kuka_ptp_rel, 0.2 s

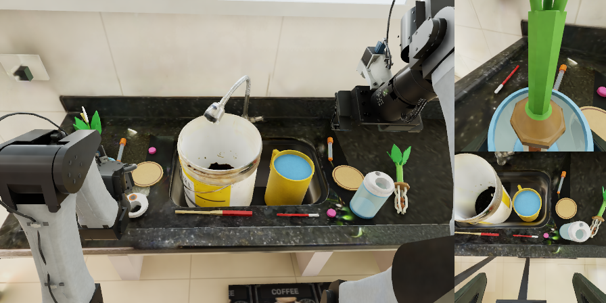R joints -13 78 99 -84 -7 -11, 276 -274 369, 47 2 -88, -1 -100 -2, 92. L joints -1 114 23 69 -28 -8, 395 302 96, 84 45 -32, 47 -88 -3, 75. Camera -120 6 702, 70 -6 -71, -4 -100 4

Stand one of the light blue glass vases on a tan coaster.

L: PTP_REL {A1 -0.61, A2 0.61, A3 1.89, A4 -0.54, A5 6.74, A6 2.02}
L: GRIP(68.9)
